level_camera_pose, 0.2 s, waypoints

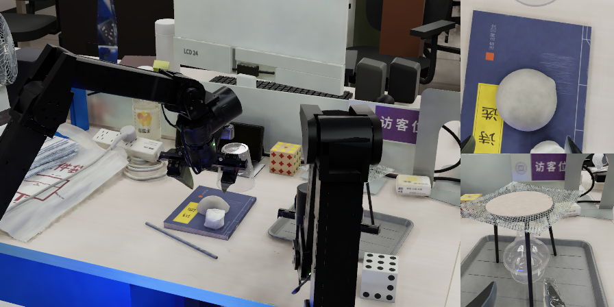R 185 586 1139, 32 14 94, 94 2 -33, 35. L -43 625 1303, 11 90 42, 97 0 -26, 64. Camera 699, 0 39 92, 100 0 0
R546647535532514594594502467035 L489656576511590542597500474064

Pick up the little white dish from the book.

R546647535532514594595502467036 L490661578511590542597500474084
